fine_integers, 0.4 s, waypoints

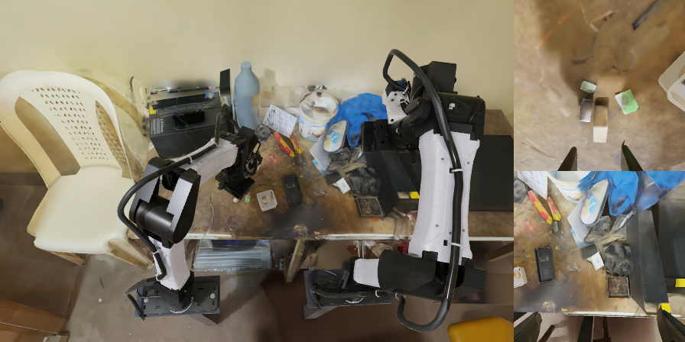R 269 -282 308, 47 -2 -88, -3 -100 1, 92. L 287 74 45, -1 0 -100, -65 -76 0, 32. Camera -127 27 845, 53 -2 -85, -5 -100 0
26865,-28215,30847,30306,-395,7621,9180,28740,7358,4505,29470,-10862,-160,3176

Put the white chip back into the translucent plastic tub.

26866,-28204,30865,30308,-405,7633,9180,28879,7358,2929,29525,-10904,-415,3232
